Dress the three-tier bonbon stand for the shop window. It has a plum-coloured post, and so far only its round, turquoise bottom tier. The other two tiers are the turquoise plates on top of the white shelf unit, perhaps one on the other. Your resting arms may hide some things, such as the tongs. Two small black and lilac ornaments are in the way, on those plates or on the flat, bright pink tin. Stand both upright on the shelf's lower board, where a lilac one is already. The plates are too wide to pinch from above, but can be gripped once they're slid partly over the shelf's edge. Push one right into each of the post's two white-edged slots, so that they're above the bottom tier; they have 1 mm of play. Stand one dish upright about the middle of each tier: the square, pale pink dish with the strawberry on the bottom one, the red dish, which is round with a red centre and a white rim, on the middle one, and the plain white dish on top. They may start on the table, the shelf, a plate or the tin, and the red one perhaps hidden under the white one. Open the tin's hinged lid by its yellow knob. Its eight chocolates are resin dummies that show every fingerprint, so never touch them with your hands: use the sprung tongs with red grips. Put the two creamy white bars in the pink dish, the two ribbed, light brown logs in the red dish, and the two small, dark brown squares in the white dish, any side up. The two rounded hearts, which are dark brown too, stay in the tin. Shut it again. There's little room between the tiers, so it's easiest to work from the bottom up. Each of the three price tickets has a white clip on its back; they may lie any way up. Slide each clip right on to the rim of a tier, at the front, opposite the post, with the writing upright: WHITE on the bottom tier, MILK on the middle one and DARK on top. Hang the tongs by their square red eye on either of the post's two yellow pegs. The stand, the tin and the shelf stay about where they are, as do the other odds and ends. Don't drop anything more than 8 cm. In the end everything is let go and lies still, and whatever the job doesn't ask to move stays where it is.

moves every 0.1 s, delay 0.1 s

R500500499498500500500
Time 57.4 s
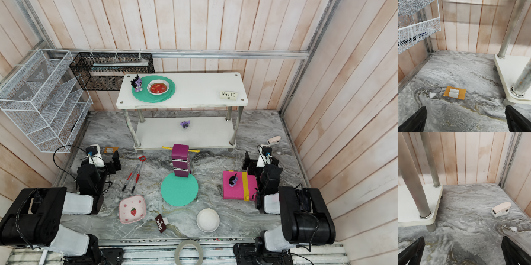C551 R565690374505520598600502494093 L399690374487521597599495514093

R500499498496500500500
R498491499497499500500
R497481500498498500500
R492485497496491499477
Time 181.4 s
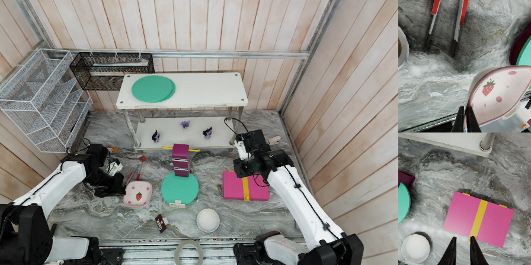C551 R541676348489589543597500526017 L429698335538593498592462509003

L534485530503508497498
L531488522502506497498
L533491518501505497498
L536493515501504497498
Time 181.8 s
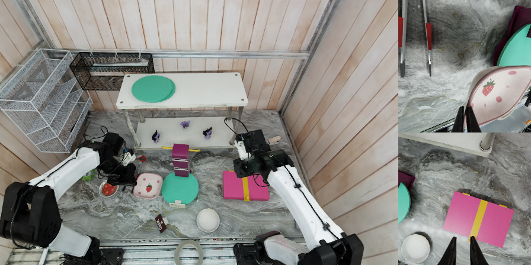C551 R541676348489589543597500526017 L438697341538592495593462500003

L538494512501504497498
L536495509502503497498
L532495508502502497498
L531495509502501497498
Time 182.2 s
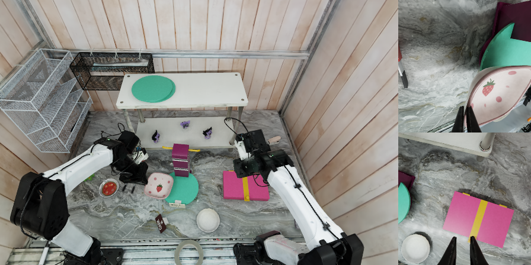C551 R541676348489589543597500526017 L449698342537592492592462494003

L531495510502501497498
L531495509502500497498
L522494509502499497498
L521494508502499497498
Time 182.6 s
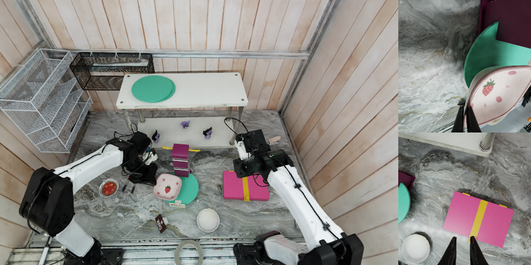C551 R541676348489589543597500526017 L458699341537592491592462491003

L519494509502499497498
L520494509502500497498
L518493508502501497498
L515493508502500497498
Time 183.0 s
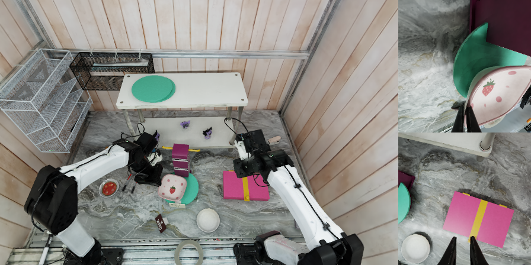C551 R541676348489589543597500526017 L462700341537593490592462491003

L514493507502500497498
L514494507502501497498
L515494507502501497498
L515494507503501497498
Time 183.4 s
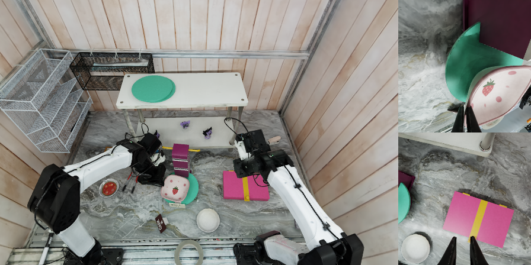C551 R541676348489589543597500526017 L464700341536593490592463490003

L513493507503501497498
L510492508502500497498
L507492509502500497498
L506492509502500497498
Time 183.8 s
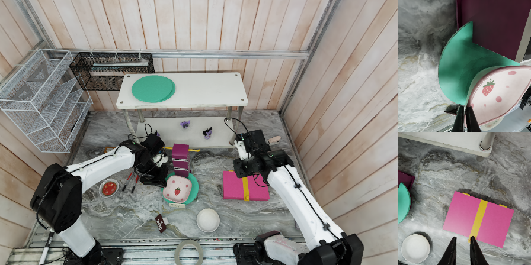C551 R541676348489589543597500526017 L466701341536593490592463489003

L506492508502500497498
L506492508502500497498
L505493506501500497498
L503496503
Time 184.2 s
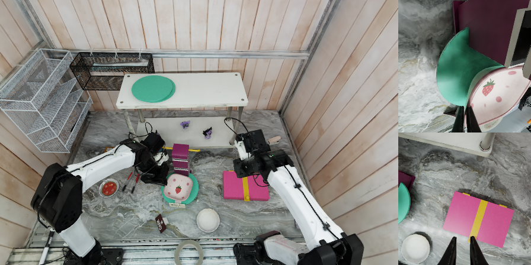C551 R541676348489589543597500526017 L467699343538592492592462488003

L502499501
L502499499
L502499499
L502498499
